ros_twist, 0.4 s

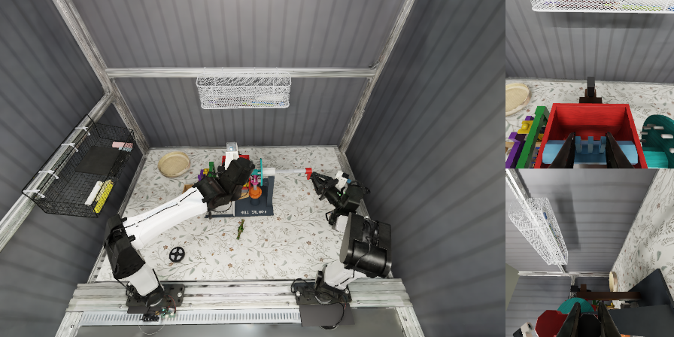R 395 -313 200, 86 52 0, 0 0 -100, 16. L 383 10 305, 93 2 -37, 2 -100 0, 26. Camera -119 -55 894, 63 0 -78, -1 -100 -1

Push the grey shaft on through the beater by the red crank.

right_twist: {linear: {x: 0.000, y: 0.000, z: 0.000}, angular: {x: 0.00, y: 0.00, z: 0.00}}
right_gripper: {position: 0.001}
left_twist: {linear: {x: -0.001, y: 0.001, z: -0.032}, angular: {x: 0.00, y: 0.00, z: 0.00}}
left_gripper: {position: 0.000}
